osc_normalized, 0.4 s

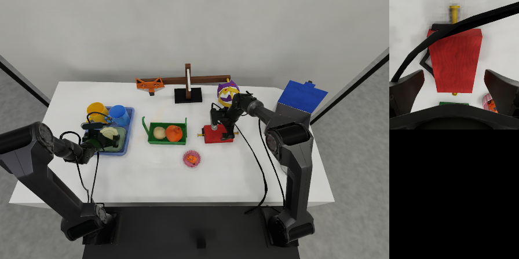R 411 -133 66, 0 20 -98, -100 -8 -1, 98. L 362 397 58, 68 -2 -73, 8 100 5, 91. Camera -4 5 859, 46 -1 -89, 2 -100 2

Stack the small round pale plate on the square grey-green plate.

[-0.001, 0.001, 0.004, 0.001, 0.004, 0.002, -1.00, -0.002, 0.003, -0.001, -0.006, 0.001, 0.003, -0.71]
